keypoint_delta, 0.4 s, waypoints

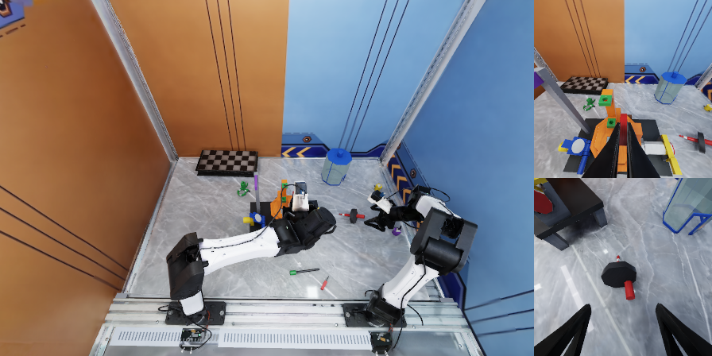R 429 817 476, -57 73 38, 57 2 82, 83. L 92 623 433, -2 26 97, 100 0 2, 9. Camera 897, -1 77 64, 100 1 0

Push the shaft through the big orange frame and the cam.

R503517497487486494480482509 L500500500491500500509500500
